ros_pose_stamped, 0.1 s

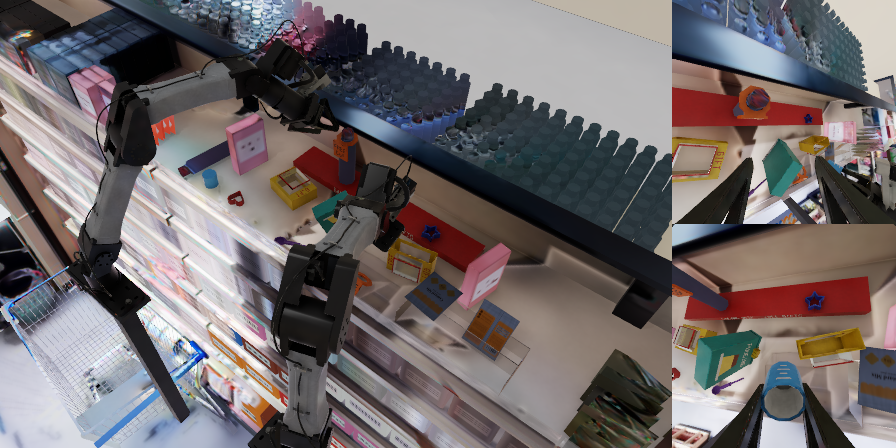R 433 -131 164, 56 20 -80, 3 -97 -23, 38. L 534 108 248, 54 -48 -70, -1 -83 56, 64. Camera -190 -532 1023, 50 42 -75, 64 -77 0
right_pose: {position: {x: 0.4329, y: -0.1311, z: 0.1637}, orientation: {x: -0.948, y: 0.018, z: -0.295, w: 0.113}}
right_gripper: {position: 0.0378}
left_pose: {position: {x: 0.5336, y: 0.1083, z: 0.2479}, orientation: {x: 0.918, y: 0.078, z: 0.268, w: 0.283}}
left_gripper: {position: 0.0640}

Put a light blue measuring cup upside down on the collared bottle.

right_pose: {position: {x: 0.4488, y: -0.1057, z: 0.1896}, orientation: {x: -0.919, y: 0.014, z: -0.356, w: 0.170}}
right_gripper: {position: 0.0328}
left_pose: {position: {x: 0.5318, y: 0.1063, z: 0.2486}, orientation: {x: 0.910, y: 0.100, z: 0.195, w: 0.351}}
left_gripper: {position: 0.0643}
